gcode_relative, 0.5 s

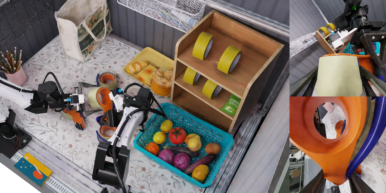R 216 -104 186, -15 77 -62, 76 -32 -57, 46. L 254 -34 233, 60 -80 4, -65 -52 -56, 90. Camera -249 -593 1248, 49 33 -81, 55 -83 -1

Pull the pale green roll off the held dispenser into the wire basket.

T1 G91 G1 X0.4 Y-0.7 Z-1.2 A-0.2 B0.1 C-0.2 S1.7
T2 G91 G1 X-1.4 Y-2.0 Z1.7 A0.0 B-0.3 C-0.3 S89.8
